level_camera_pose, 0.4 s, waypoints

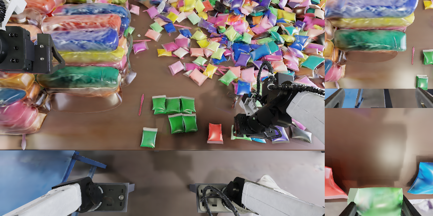R 279 513 144, -1 100 -3, 100 1 -8, 51. L -263 243 221, -2 88 47, 100 2 0, 94. Camera 552, 0 90 43, 100 0 0
R570628286499600497600501492051 L434561305498588547600502500094

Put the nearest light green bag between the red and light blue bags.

R569632287499600498600501495046
